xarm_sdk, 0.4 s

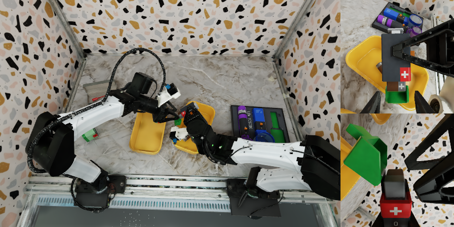R 259 -57 182, 93 21 -28, 14 51 85, 27. L 250 7 173, 2 -83 -55, -94 -21 28, 45. Camera -136 0 842, 50 3 -87, 3 -100 -2
right.set_servo_cartesian([258.6, -57.3, 181.9, 108.6, 26.8, 111.6])
right.set_gripper_position(239)
left.set_servo_cartesian([249.5, 7.1, 173.3, 152.6, -51.7, -55.3])
left.set_gripper_position(402)

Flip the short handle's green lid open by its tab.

right.set_servo_cartesian([258.6, -57.3, 181.9, 108.5, 26.7, 111.5])
right.set_gripper_position(120)
left.set_servo_cartesian([251.3, -4.8, 160.5, 152.9, -51.3, -55.0])
left.set_gripper_position(411)
